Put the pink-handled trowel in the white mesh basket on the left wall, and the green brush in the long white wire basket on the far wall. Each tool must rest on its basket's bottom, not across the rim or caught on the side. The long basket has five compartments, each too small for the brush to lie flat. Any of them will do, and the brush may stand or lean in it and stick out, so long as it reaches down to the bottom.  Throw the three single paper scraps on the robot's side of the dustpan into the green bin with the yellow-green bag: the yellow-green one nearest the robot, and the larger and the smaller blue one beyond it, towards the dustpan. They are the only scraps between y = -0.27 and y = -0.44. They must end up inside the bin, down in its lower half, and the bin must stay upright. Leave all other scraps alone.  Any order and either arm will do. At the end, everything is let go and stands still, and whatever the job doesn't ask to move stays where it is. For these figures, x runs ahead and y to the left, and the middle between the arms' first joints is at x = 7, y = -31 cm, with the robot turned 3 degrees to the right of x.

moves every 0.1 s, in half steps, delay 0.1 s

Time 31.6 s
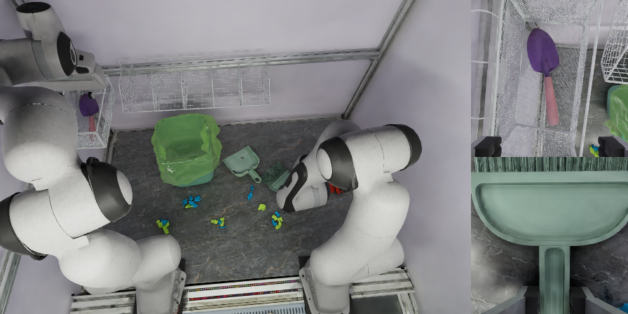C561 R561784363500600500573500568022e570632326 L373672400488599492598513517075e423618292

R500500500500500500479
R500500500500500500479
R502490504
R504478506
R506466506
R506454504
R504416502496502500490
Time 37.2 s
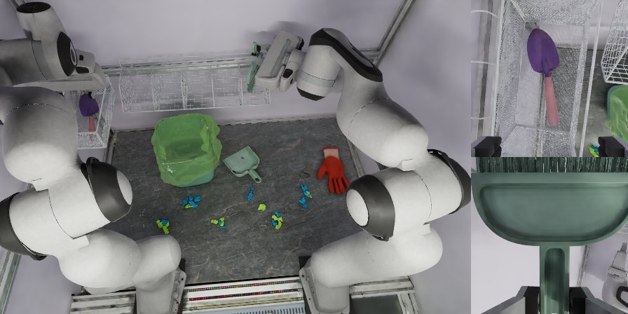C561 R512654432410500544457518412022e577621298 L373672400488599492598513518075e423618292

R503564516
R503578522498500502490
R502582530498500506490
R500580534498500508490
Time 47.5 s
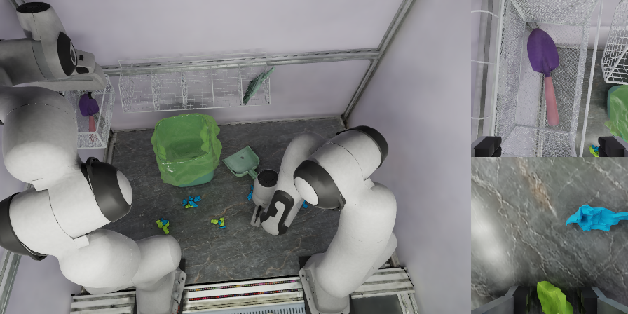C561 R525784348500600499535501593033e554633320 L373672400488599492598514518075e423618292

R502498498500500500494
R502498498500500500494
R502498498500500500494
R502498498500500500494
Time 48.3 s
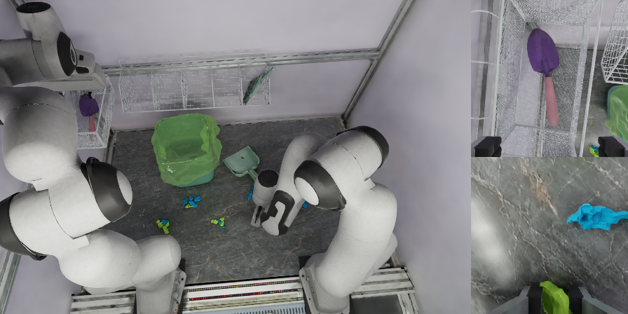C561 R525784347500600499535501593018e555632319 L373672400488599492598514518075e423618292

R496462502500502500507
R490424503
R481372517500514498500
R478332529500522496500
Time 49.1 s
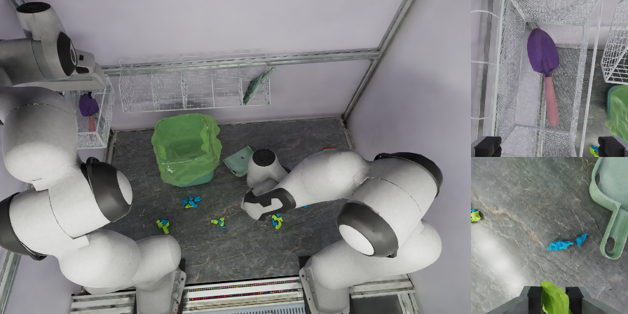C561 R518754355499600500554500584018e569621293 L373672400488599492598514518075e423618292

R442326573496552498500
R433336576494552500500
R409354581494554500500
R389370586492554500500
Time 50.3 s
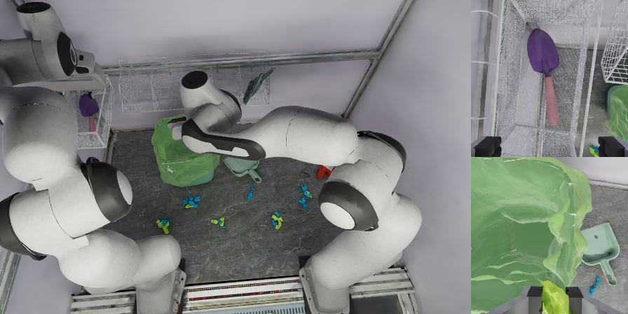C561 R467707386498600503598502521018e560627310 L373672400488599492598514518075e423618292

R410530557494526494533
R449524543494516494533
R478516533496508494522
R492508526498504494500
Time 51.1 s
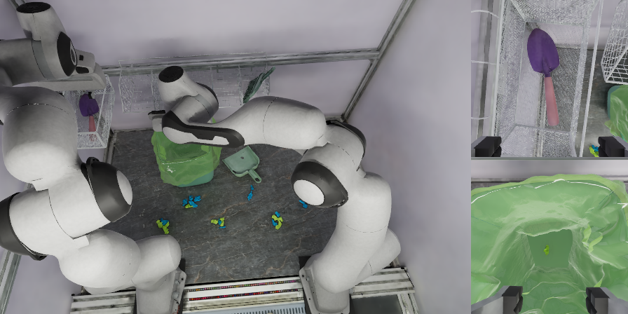C561 R453711392498600500600502508051e550636323 L373672400488599492598514518075e423618292

R497506514
R497506510
R498504506
hold
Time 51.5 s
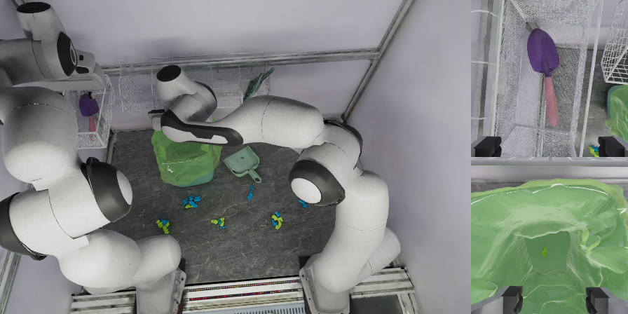C561 R453712394500600500600500507051e549638324 L373672400488599492598514518075e423618292

hold
hold
hold
hold
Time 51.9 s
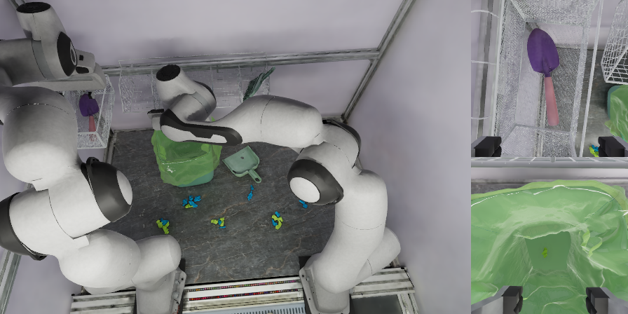C561 R453712394500600500600500507051e549638325 L373672400488599492598514518075e423618292

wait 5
R537498482500504500500
R572494468500508500500
R623492445500514500500
R659490425500520504500
R684494413502522506500
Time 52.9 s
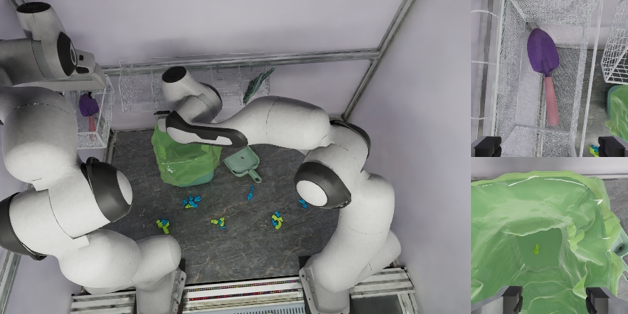C561 R461711391502600499600498504051e553634320 L373672400488599492598514518075e423618292

R696500404502522506500
R700512400504522504500
R700522398506520504500
R690546401506520506500
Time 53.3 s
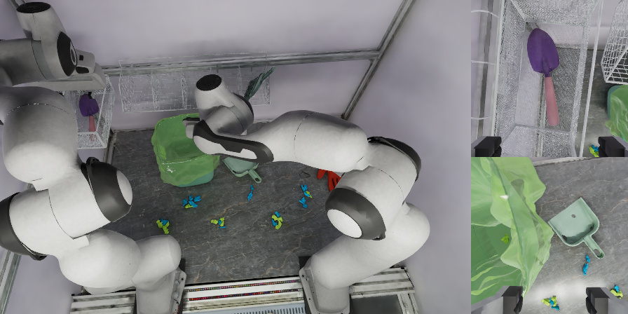C561 R486711380503600497600497491051e565623301 L373672400488599492598514518075e423618292

R682564403506518506500
R643600418506514506500
R606626434508508506500
R557658453506504508500
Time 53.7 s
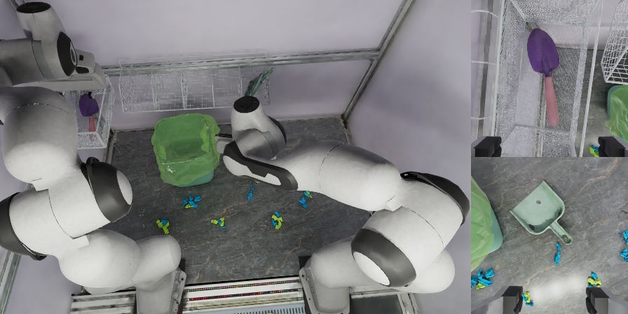C561 R510720368503600498598496482051e573620283 L373672400488599492598514518075e423618292

R522680469504500508500
R499690476502500506500
R489696481
R489672485
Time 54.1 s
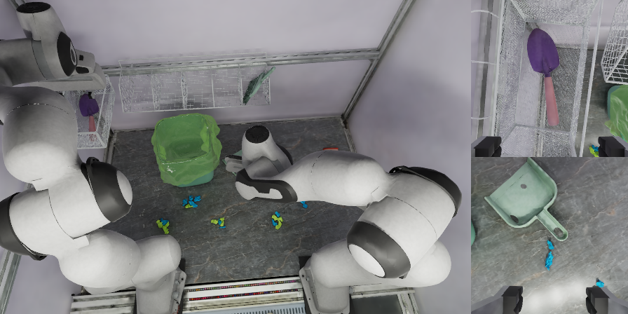C561 R515743362502600501598498482051e571620288 L373672400488599492598514518075e423618292

R489646487498502506500
R490594493498502506500
R494554502500502506500
R494522508500502506500
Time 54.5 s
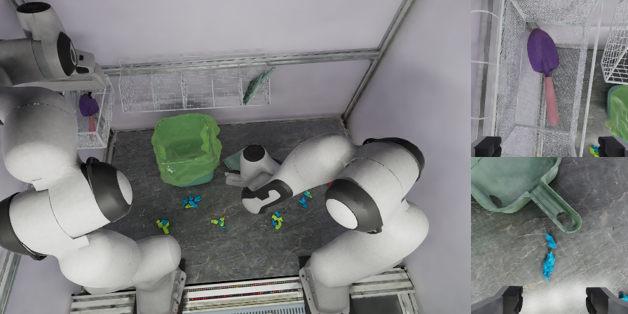C561 R515763359502600499598497482051e565624306 L373672400488599492598514518075e423618292

R493506512502502506500
R493502510504502506500
R496504508
R498506504
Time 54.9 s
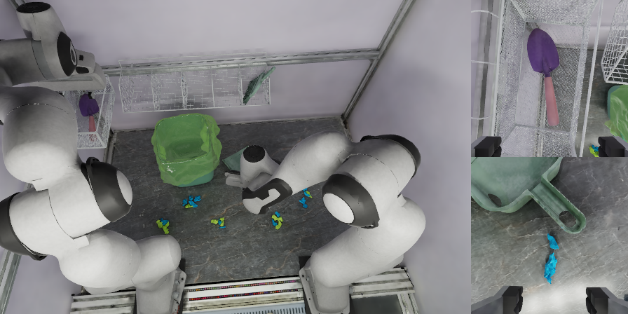C561 R514764360501600500598499481051e565625309 L373672400488599492598514518075e423618292

R500506500
R500506498
R500504496
R500502496
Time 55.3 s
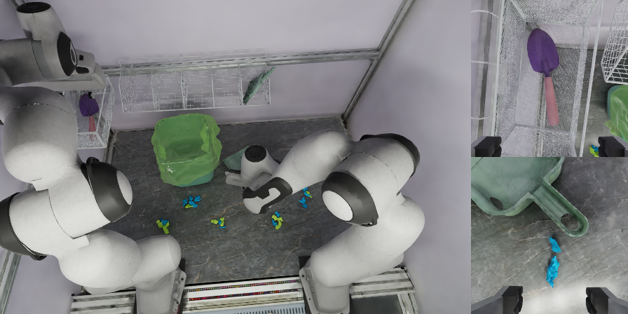C561 R514765361499600500598501481051e565625310 L373672400488599492598514518075e423618292

hold
hold
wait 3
R500528500
R500556500
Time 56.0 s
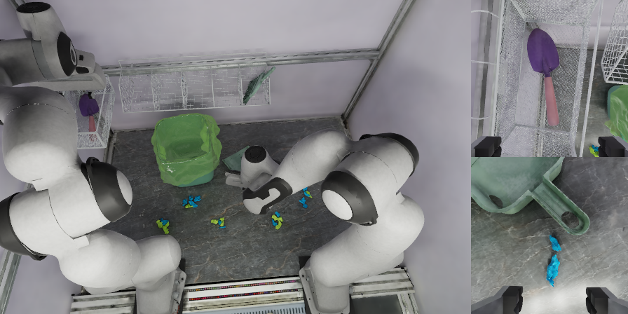C561 R514765360499600500598501481051e564626311 L373672400488599492598514518075e423618292

R500584498
R498604498
R494592500
R490572507
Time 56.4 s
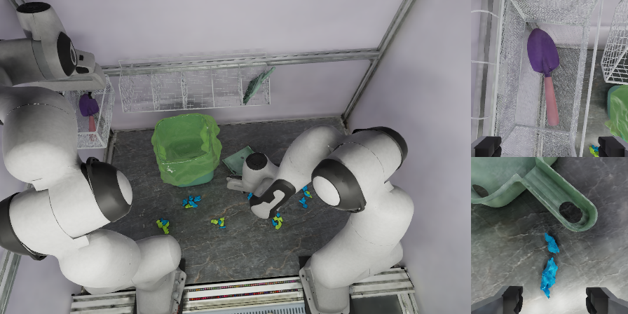C561 R515775359499600501598501481051e562630318 L373672400488599492598514518075e423618292

R487548513
R489530517
R491520517
R493514516
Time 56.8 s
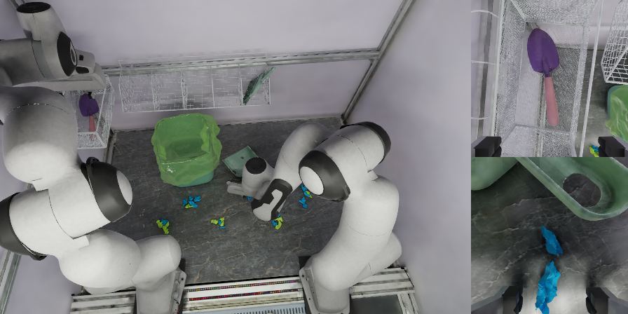C561 R515782358499600499598501481051e558634325 L373672400488599492598514518075e423618292

R493512514500500498495
R493510514500500498495
R493508514500500498494
R495508512500500498494
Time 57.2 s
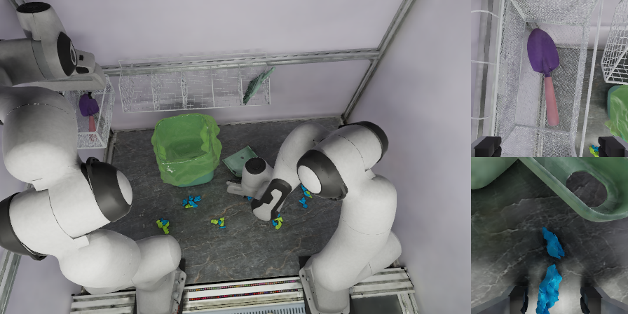C561 R514783359499600499598501481043e557635326 L373672400488599492598514518075e423618292

R495506512500500498494
R495506512
R495506512
R498506508
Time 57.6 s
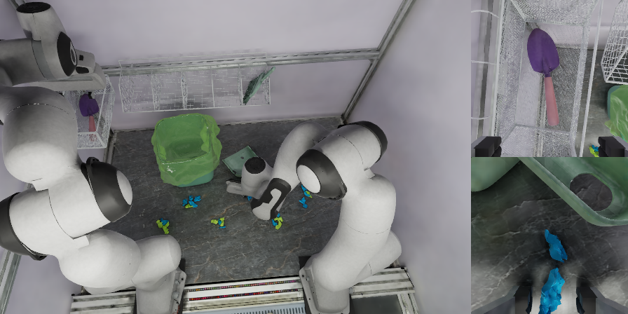C561 R514783359499600500598501481035e557636326 L373672400488599492598514518075e423618292

R500504504
hold
hold
hold
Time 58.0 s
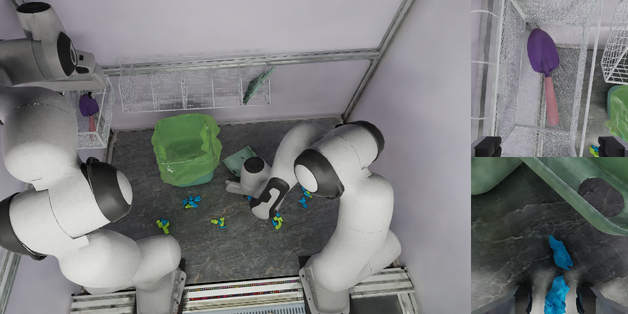C561 R513784360499600500598501481035e556636327 L373672400488599492598514518075e423618292

hold
hold
hold
hold
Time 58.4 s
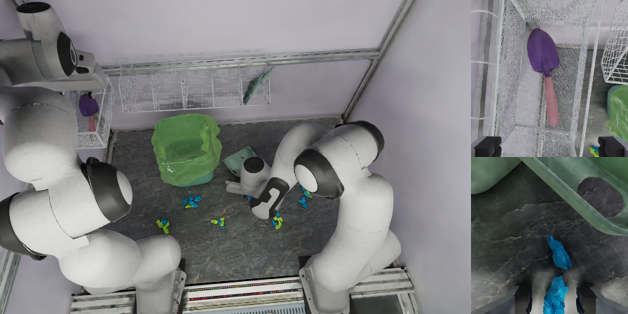C561 R514784360499600499598500481035e556636327 L373672400488599492598514518075e423618292

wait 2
R500496498500500498495
R500496500502498498495
R500496500502498500494
R502496500502500500494
R502498500500500500494
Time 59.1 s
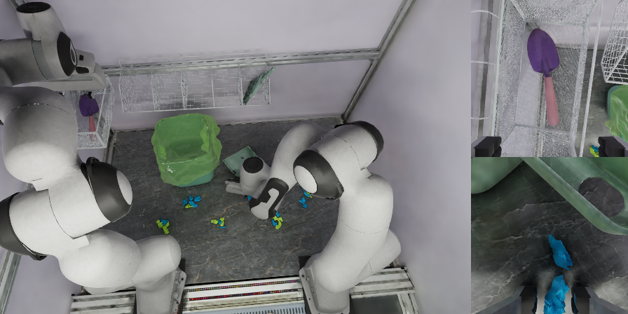C561 R514784360500600500598500481025e556636327 L373672400488599492598514518075e423618292

R502498498500500500494
R502498498500500500494
R502498498500500500494
R502498498500500500495
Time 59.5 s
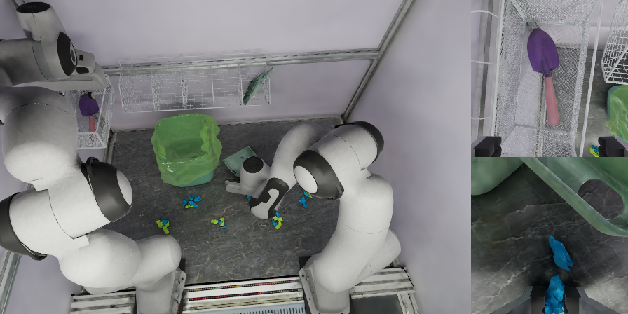C561 R514784360500600500598500481014e556636326 L373672400488599492598514518075e423618292

R502500498500500500495
R502500496500500500495
R505464488500500500507
R507428482
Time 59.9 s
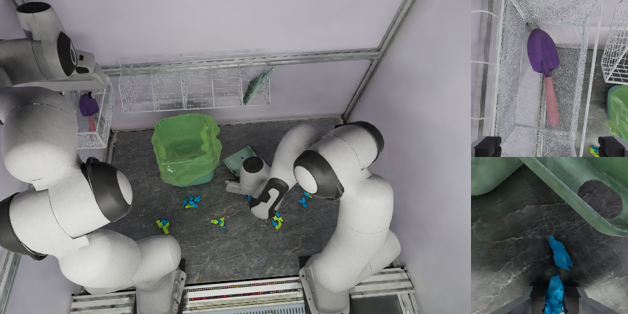C561 R514784360500600500598500481014e556635325 L373672400488599492598514518075e423618292

R507372484
R511330491502502500500
R511308513
R512300529506502498500
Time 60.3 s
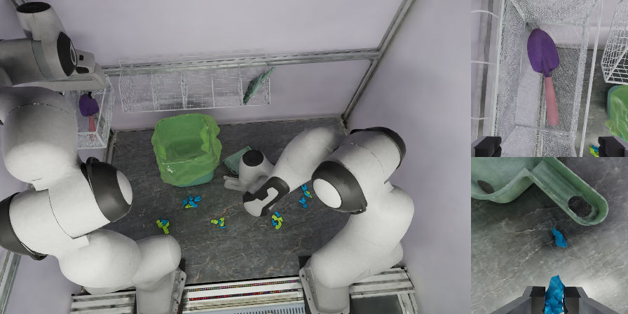C561 R512768359499600497598500479014e563628313 L373672400488599492598514518075e423618292

R510302541506504498500
R503308550504504500500
R480318561502504500500
R462326570500504502500
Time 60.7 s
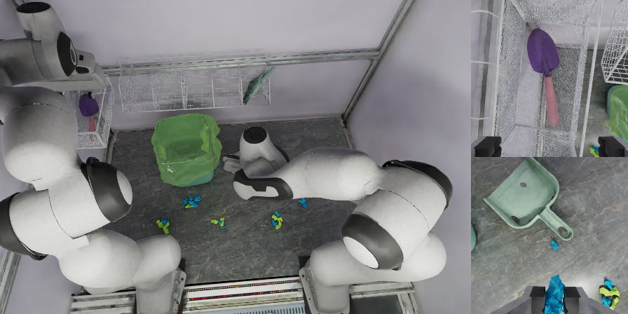C561 R513739364501600500597499476014e570620288 L373672400488599492598514518075e423618292

R425352578500506502500
R397374586498506502500
R364410590496508502500
R342442595496508500500
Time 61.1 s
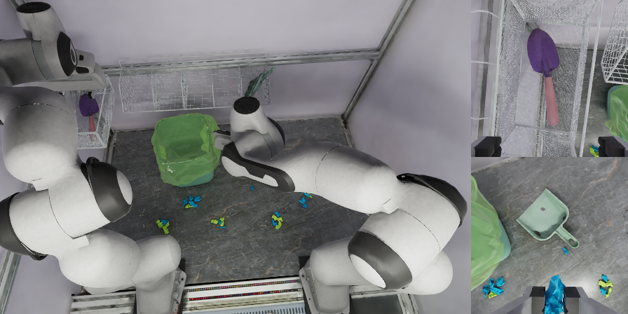C561 R503715372499600502597501475014e571620283 L373672400488599492598514518075e423618292

R322476598494508500500
R312500599492506500500
R308518595492506500500
R308528593494506500500
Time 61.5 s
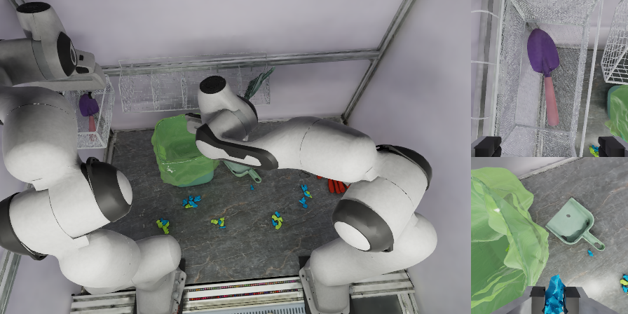C561 R481706381500600503596501474014e565623300 L373672400488599492598514518075e423618292

R333530584494506500500
R357530576496506500500
R406528563496506500537
R447526551498506500537
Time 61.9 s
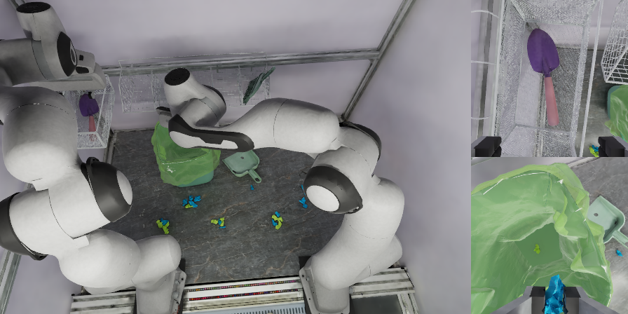C561 R458709388499600500596501474020e555632319 L373672400488599492598514518075e423618292

R474520540500506498526
R488512535
R490508529
R490508525
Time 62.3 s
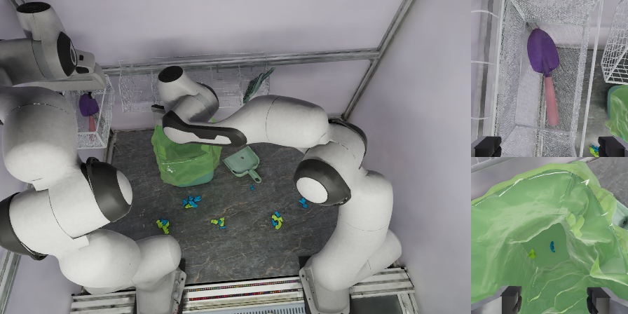C561 R454711391499600499596500473052e551636324 L373672400488599492598514518075e423618292

R491510523
R493512524
R493512522
R495510516
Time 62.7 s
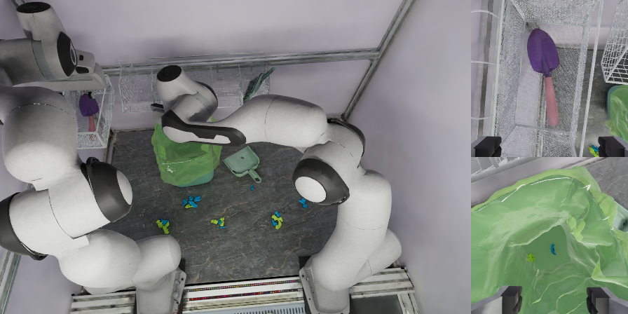C561 R454711392500600500596500472052e551637325 L373672400488599492598514518075e423618292

R496504508
hold
R500496498
R500494496
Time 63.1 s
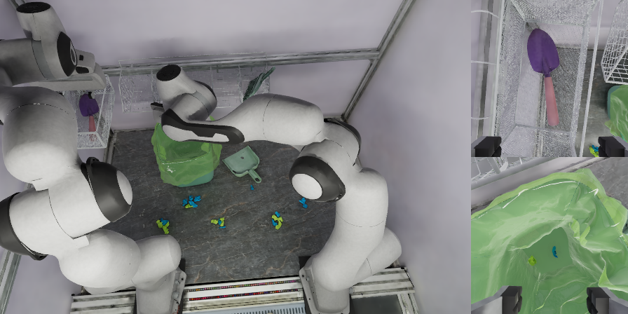C561 R453712394500600500596500471052e550639327 L373672400488599492598514518075e423618292

R502496496
R504498498
R504498498
R504498498
R504498498
R504498498
R504498498
R541496490
R575494482504500498500
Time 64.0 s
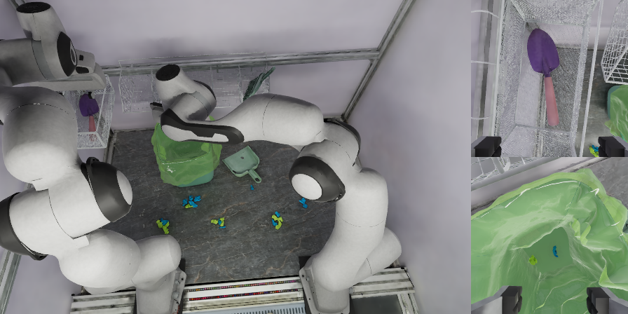C561 R453712394500600500596500471052e550638326 L373672400488599492598514518075e423618292

R626492469506498498500
R663490458508498498500
R686496445508496500500
R696502438510496501500
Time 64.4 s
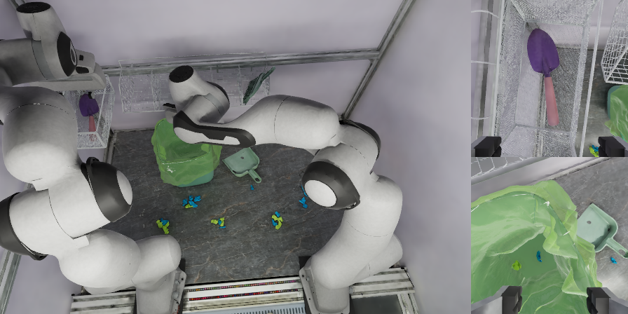C561 R468710393504600502596497471052e557631318 L373672400488599492598514518075e423618292

R698516432512496501500
R697528428512498501500
R685552425512498503500
R675572424512498503500
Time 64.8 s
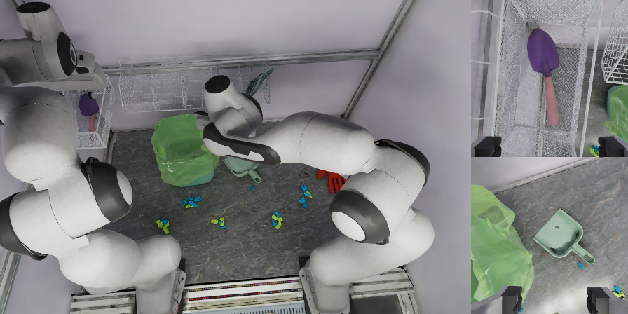C561 R495712386507600505596495471052e567622299 L373672400488599492598514518075e423618292

R634606430514496503500
R598632434514496503500
R556658439512496503500
R531674448512496501500
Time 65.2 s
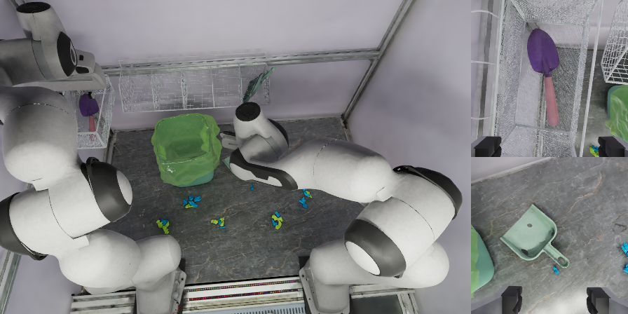C561 R514726376508599510596496471052e571620287 L373672400488599492598514518075e423618292

R509680454510498501500
R492682459506500504500
R480660467500500508500
R473636474495502510500
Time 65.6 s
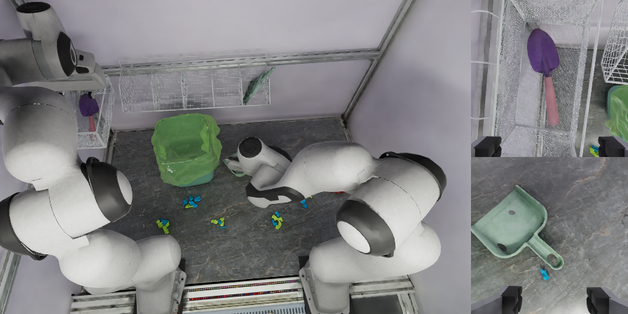C561 R518750369512598518596493473052e568622297 L373672400488599492598514518075e423618292

R477590487493502512500
R478552499495502510500
R478524505497502510500
R480508507500502508500
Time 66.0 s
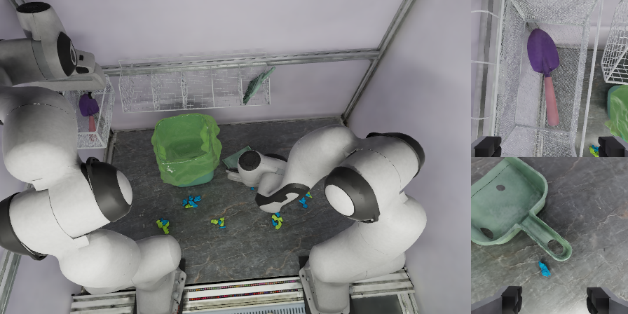C561 R517764366511598516596494473052e567625311 L373672400488599492598514518075e423618292

R482504503500500508500
R484506501500500506500
R488508499
R492508500
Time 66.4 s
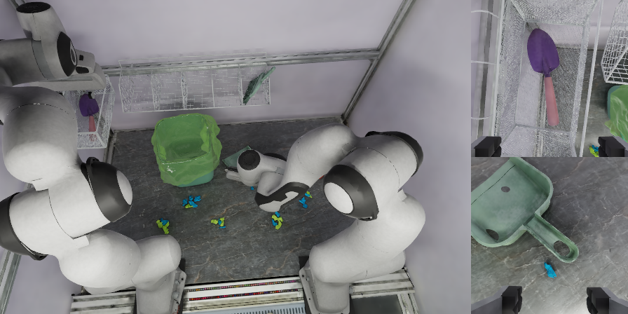C561 R515764367509598516596496472052e567626312 L373672400488599492598514518075e423618292

R496506500
hold
hold
hold
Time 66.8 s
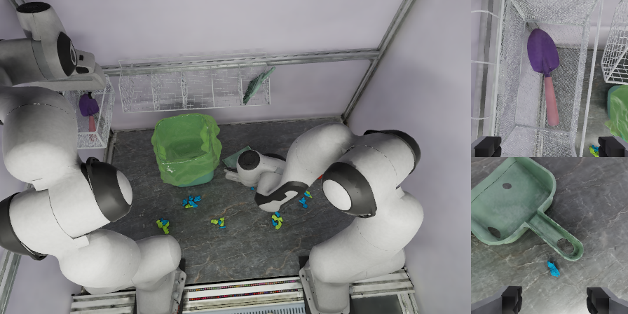C561 R515765367508599515596497472052e567627314 L373672400488599492598514518075e423618292

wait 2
R504526504500500500495
R506556508500500500495
R507584512
R505602514
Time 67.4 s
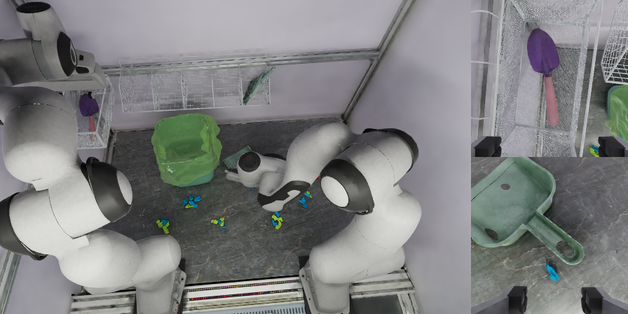C561 R516768367508598517596497473044e566628317 L373672400488599492598514518075e423618292

R499590514
R495570514
R491544512
R489526511
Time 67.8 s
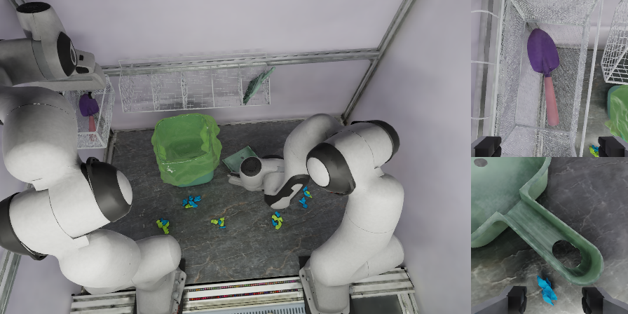C561 R517780368508598515596496473044e563635328 L373672400488599492598514518075e423618292

R490514507e476510505
R492508506e476506497
R494504504502500502495
R494502504500502502495
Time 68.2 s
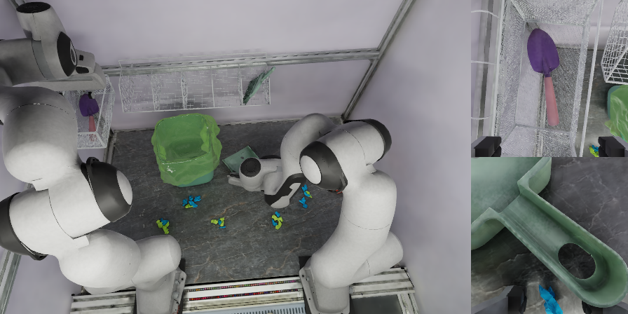C561 R517783369508598516596497473044e560637330 L373672400488599492598514518075e423618292

R494500504500502502495
R496500504500502500496
R496500504500502500495
R496500502
